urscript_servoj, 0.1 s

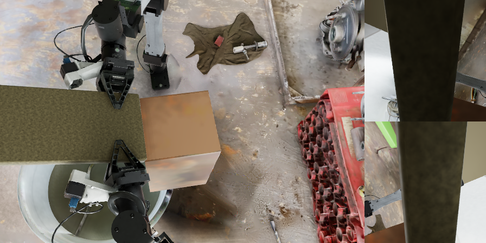R joints 124 64 94 -28 28 -66, -109 -98 539, -11 99 3, 41 2 91, 19. L joints -113 81 103 -20 -21 66, -107 -5 536, -4 -100 3, -41 -1 -91, 19. Camera -13 -329 1199, 6 38 -92, 99 -15 0
servoj([2.1579, 1.1190, 1.6355, -0.4810, 0.4812, -1.1582]) # right
rq_move(203) # right
servoj([-1.9765, 1.4115, 1.7947, -0.3479, -0.3685, 1.1595]) # left
rq_move(203) # left

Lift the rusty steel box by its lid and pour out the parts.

servoj([2.3129, 1.1675, 1.5813, -0.4187, 0.6272, -1.2644]) # right
rq_move(255) # right
servoj([-2.1029, 1.4365, 1.7531, -0.3133, -0.4658, 1.2685]) # left
rq_move(255) # left
